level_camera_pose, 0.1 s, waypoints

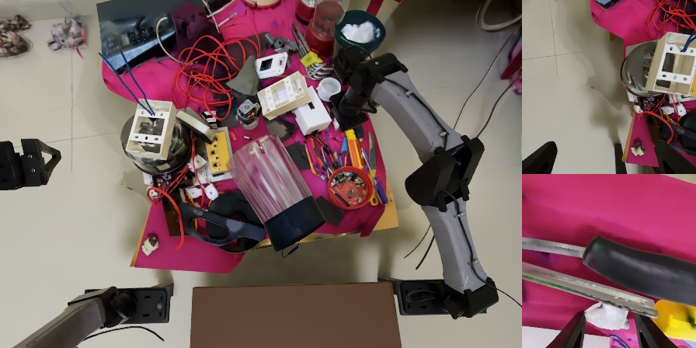R 237 715 374, -2 100 5, 42 5 -91, 48. L -384 416 153, -4 87 50, 100 2 5, 92. Camera 730, 1 96 29, 100 -1 0
R559679344498600505542505409048 L404604288496587550600502505092

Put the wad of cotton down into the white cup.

R558674345496599510542511410047
